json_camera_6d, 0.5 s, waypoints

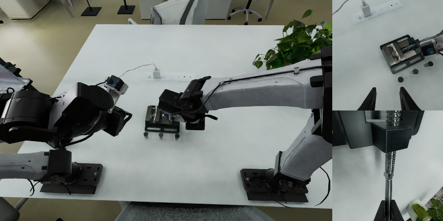R 125 26 575, 30 12 95, 3 -99 11, 10. L -135 11 460, 36 -11 93, 87 41 -29, 36. Camera 563, -1 -56 -83
{"right": {"position": [0.125, 0.026, 0.575], "rotation": [-0.955, 0.005, 0.297, 0.029, -0.993, 0.113], "gripper": 0.010}, "left": {"position": [-0.135, 0.011, 0.460], "rotation": [0.347, -0.907, -0.240, 0.865, 0.408, -0.291], "gripper": 0.036}}

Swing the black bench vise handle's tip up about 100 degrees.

{"right": {"position": [0.115, 0.023, 0.572], "rotation": [-0.875, 0.020, 0.483, 0.037, -0.994, 0.107], "gripper": 0.008}, "left": {"position": [-0.135, 0.011, 0.461], "rotation": [0.346, -0.907, -0.239, 0.866, 0.407, -0.290], "gripper": 0.037}}
